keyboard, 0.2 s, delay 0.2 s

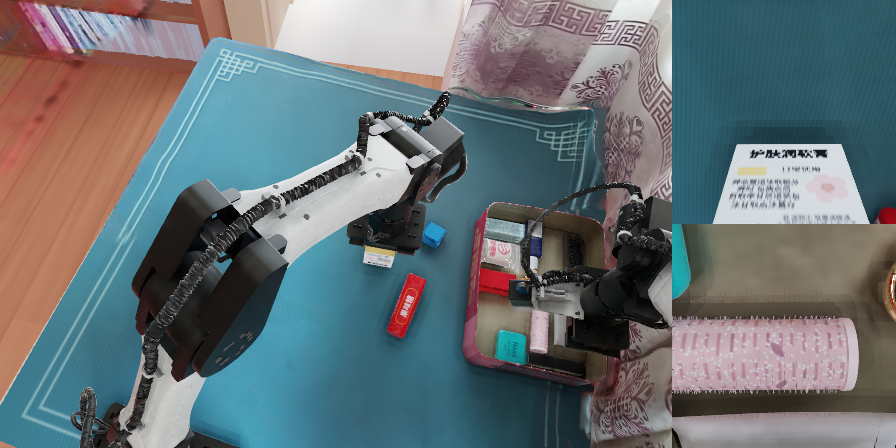R 351 660 147, 7 100 -1, 22 -1 98, 67. L 70 642 263, 0 100 0, 98 0 -19, 45. Camera 699, 0 91 42, 100 0 0

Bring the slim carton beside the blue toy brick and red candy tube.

R> f6 s2 k1 x3 L> a1 f3 s1 x1
